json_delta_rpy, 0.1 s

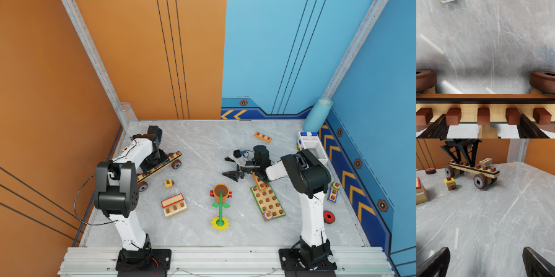R 388 -22 47, 18 95 -26, 98 -19 -1, 83. L 371 313 72, 17 14 -98, 64 -77 0, 77. Camera -135 58 871, 65 1 -76, 0 -100 -1

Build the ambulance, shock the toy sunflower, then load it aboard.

{"right": {"grip": 0.88}, "left": {"position": {"x": 1.0, "y": 2.8, "z": 3.8}, "rotation": {"roll": 1.0, "pitch": -0.4, "yaw": 0.0}, "grip": 0.38}}
